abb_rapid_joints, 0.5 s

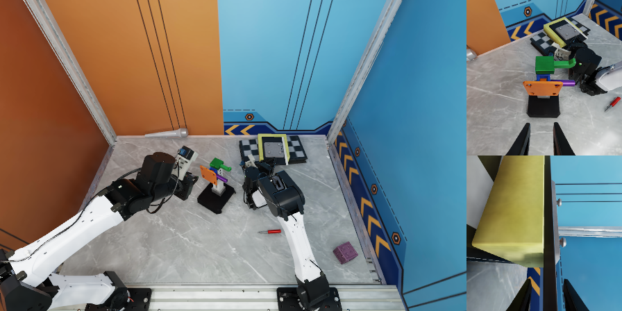R joints 23 142 69 72 63 -89, 526 -246 74, 77 -64 0, 1 0 100, 32. L joints -41 74 70 -34 -6 -4, 302 67 278, 66 -44 -61, -56 -83 0, 24. Camera -126 -66 896, 64 0 -77, 0 -100 0
T_ROB_R: MoveAbsJ [23.1,141.6,68.9,71.7,62.8,-89.4], vmax, fine, tool0;
T_ROB_R: g_MoveTo 31.9;
T_ROB_L: MoveAbsJ [-40.8,73.7,70.2,-34.1,-5.7,-4.1], vmax, fine, tool0;
T_ROB_L: g_MoveTo 23.7;

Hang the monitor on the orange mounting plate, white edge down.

T_ROB_R: MoveAbsJ [23.0,141.6,69.1,71.7,62.5,-89.4], vmax, fine, tool0;
T_ROB_R: g_MoveTo 0.0;
T_ROB_L: g_MoveTo 24.4;
